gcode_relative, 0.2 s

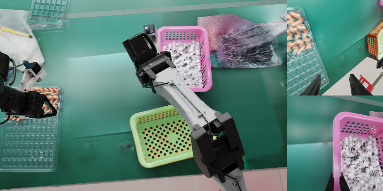R 527 -71 60, 57 -19 -80, 3 -97 25, 10. L 335 243 117, -1 -53 -85, -17 -84 52, 50. Camera 52 -31 1037, 34 1 -94, 2 -100 0

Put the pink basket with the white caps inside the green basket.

T1 G91 G1 X-18.2 Y2.0 Z34.8 A-0.3 B0.1 C12.3 S0.0
T2 G91 G1 X0.0 Y0.0 Z0.0 A0.0 B0.0 C0.0 S50.0
